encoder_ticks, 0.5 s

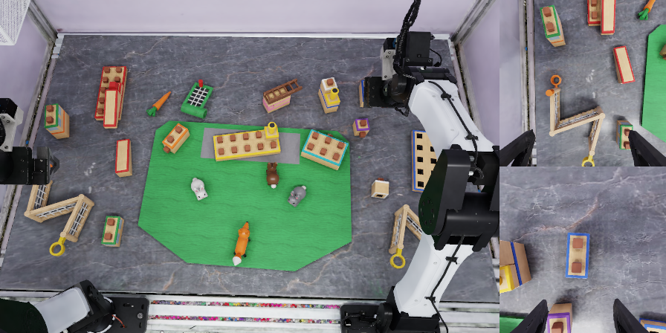R joints -1 118 93 -37 -2 -2, 505 -308 84, 47 2 -88, 2 -100 -1, 62. L joints 30 75 73 -66 12 28, 266 416 196, 41 -1 -91, 1 -100 1, 92. Camera -1 -28 863, 38 3 -93, 3 -100 -2
2034,3389,3110,1622,2023,2020,62,2393,2905,2877,1291,2188,2363,92

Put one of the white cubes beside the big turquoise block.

2048,3474,3172,1669,2050,2050,60,2393,2905,2877,1292,2188,2363,92
